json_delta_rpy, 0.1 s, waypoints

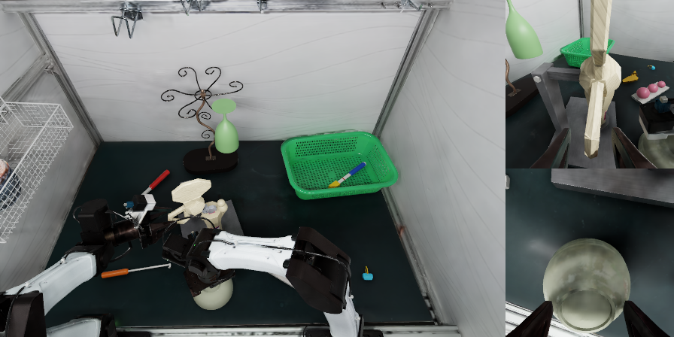R 150 49 66, 12 6 -99, 47 -88 0, 73. L 285 165 171, 46 -86 -20, -88 -47 0, 45. Camera -140 -65 878, 65 0 -76, -1 -100 0

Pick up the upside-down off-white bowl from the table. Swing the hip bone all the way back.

{"right": {"position": {"x": -0.3, "y": 0.1, "z": 0.6}, "rotation": {"roll": -0.2, "pitch": -0.2, "yaw": 0.1}, "grip": 0.33}, "left": {"position": {"x": -0.7, "y": -0.1, "z": 0.1}, "rotation": {"roll": -0.1, "pitch": 0.7, "yaw": 0.3}, "grip": 0.09}}
